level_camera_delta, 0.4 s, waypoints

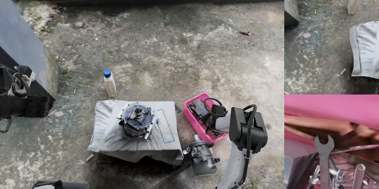R 424 1003 372, 22 89 40, 68 16 -72, 24. L -344 536 257, 2 87 49, 100 2 -7, 92. Camera 1085, 2 87 49, 100 -2 0

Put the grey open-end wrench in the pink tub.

R491427504500499500501 L500500500500500500500
